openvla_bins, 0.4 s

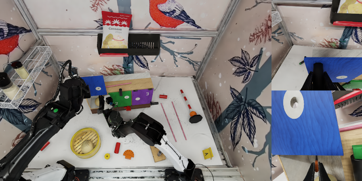R -217 44 871, -47 -82 32, 80 -24 55, 5. L -272 -32 705, -15 -50 85, 99 -10 12, 17. Camera 883, 2 -63 -77

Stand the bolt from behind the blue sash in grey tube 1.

140 141 116 123 130 125 0 128 128 128 128 128 128 0
